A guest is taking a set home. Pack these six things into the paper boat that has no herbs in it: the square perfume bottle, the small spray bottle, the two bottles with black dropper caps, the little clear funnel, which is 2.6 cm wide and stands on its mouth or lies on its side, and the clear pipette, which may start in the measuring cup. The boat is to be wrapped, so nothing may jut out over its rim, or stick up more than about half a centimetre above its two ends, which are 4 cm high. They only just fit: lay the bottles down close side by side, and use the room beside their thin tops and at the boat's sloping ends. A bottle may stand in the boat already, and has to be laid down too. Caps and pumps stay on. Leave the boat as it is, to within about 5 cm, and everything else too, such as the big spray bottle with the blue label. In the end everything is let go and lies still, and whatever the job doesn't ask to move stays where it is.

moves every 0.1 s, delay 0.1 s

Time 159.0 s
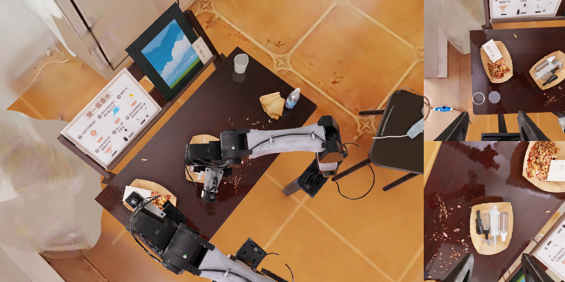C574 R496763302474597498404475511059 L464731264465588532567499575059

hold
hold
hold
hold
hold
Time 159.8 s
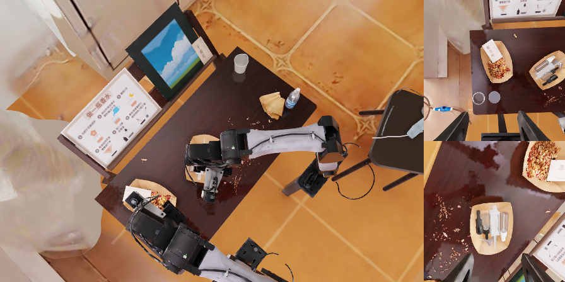C574 R496763302474597498404475511059 L464731264465588532567499575059

done
